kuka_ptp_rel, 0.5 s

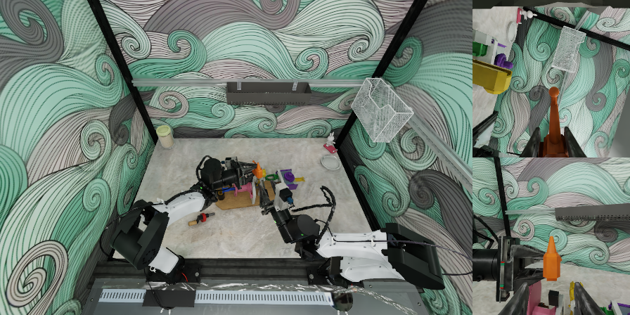R joints 67 74 24 65 44 -9, 236 -36 280, 90 38 21, 39 -92 -3, 46. L joints -31 86 44 39 36 -107, 324 -1 259, 40 -92 -4, 30 9 95, 26. Camera -132 66 861, 65 1 -76, 1 -100 0

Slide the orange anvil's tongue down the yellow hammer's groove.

R: PTP_REL {A1 -3.54, A2 2.96, A3 3.59, A4 -1.70, A5 -3.72, A6 1.13}
L: PTP_REL {A1 -0.08, A2 -0.25, A3 0.15, A4 -0.24, A5 -0.23, A6 0.04}
L: GRIP(0.0)
